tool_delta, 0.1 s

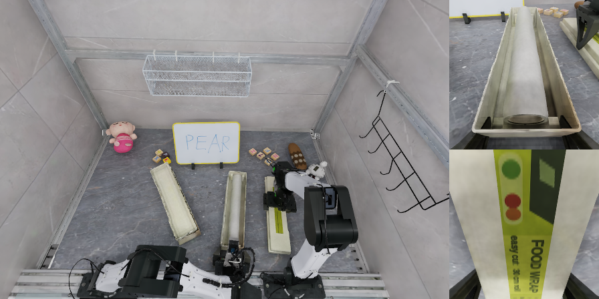R 234 850 389, 0 100 -1, 100 0 -9, 79. L 47 842 234, 9 41 91, 100 0 -10, 80. Camera 869, 2 77 64, 100 -2 0

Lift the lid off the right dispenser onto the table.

R497503502500500501476 L500500500500500500491
